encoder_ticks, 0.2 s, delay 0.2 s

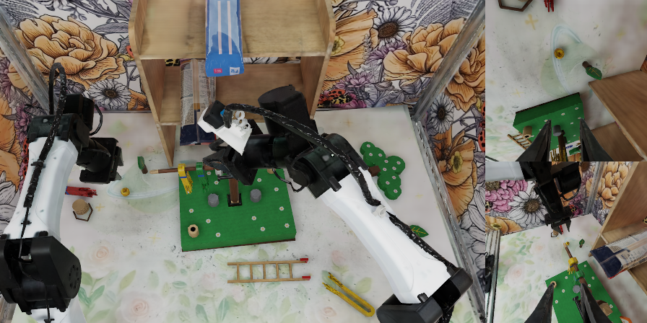R joints 36 109 122 -49 -30 -19, 365 58 355, 29 82 -50, 94 -34 0, 30. L joints 4 118 116 -76 11 -80, 440 300 170, 22 -17 -96, 96 -10 24, 30. Camera -8 14 926, 53 -2 -85, -2 -100 1
2452,3291,3441,1494,1702,1828,30,2091,3386,3371,1179,2170,1134,30

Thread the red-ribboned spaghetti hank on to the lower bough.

2452,3291,3441,1494,1702,1828,30,2106,3397,3322,1270,1969,1166,30
